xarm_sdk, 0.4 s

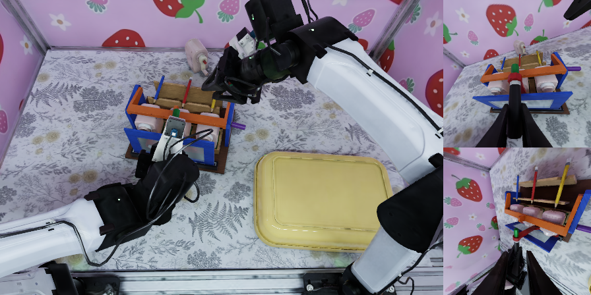R 371 -3 252, 20 69 -70, -9 -70 -71, 27. L 289 94 168, 91 -1 -41, -13 -95 -28, 18. Camera 0 -3 696, 47 -3 -88, -2 -100 3
right.set_servo_cartesian([371.4, -2.7, 252.4, -134.5, -4.5, -11.7])
right.set_gripper_position(258)
left.set_servo_cartesian([288.7, 93.5, 167.6, -146.0, -60.3, -38.1])
left.set_gripper_position(168)

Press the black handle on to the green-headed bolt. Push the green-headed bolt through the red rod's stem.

right.set_servo_cartesian([371.4, -2.7, 252.5, -134.5, -4.5, -11.7])
right.set_gripper_position(257)
left.set_servo_cartesian([291.6, 105.8, 166.3, -147.8, -59.9, -38.7])
left.set_gripper_position(0)
